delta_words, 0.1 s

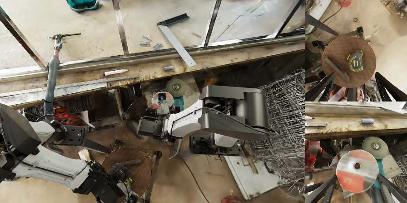R 50 705 255, 0 60 80, 100 -7 5, 93. L -127 756 -68, 25 96 -15, -53 0 -85, 91. Camera 823, 0 93 37, 100 0 0

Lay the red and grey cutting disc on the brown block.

R left 7 down 10 away 5 tipaway 3 cw 2 tipleft 3 close 11 L right 0 tipaway 0 open 1
